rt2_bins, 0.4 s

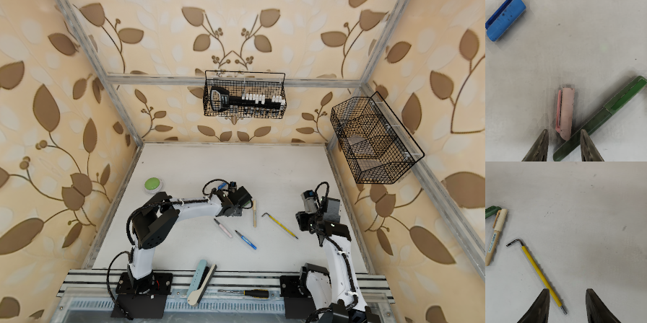R 238 -304 113, 58 20 -79, 20 -98 -10, 37. L 311 -9 31, 46 -3 -89, -6 -100 0, 33. Camera -122 -59 902, 63 0 -77, 2 -100 1

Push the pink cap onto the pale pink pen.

0 128 128 128 128 128 128 155 130 131 120 130 130 128 162
